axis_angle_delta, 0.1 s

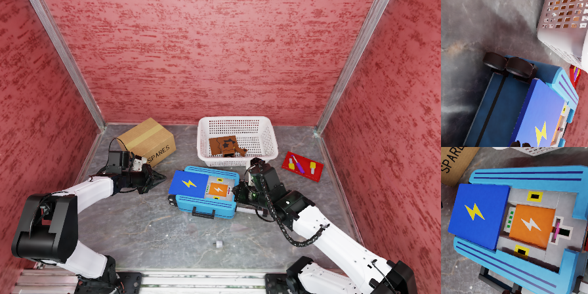R 252 -104 194, 54 52 -67, 11 -83 -55, 0. L 349 174 109, 42 -70 -57, 29 -50 82, 0. Camera -135 -45 882, 64 -1 -77, 1 -100 1

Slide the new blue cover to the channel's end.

right position: 0.0 0.0 0.0
left position: 0.3 0.2 0.1; rotation: 0.68 0.58 0.45 15.5
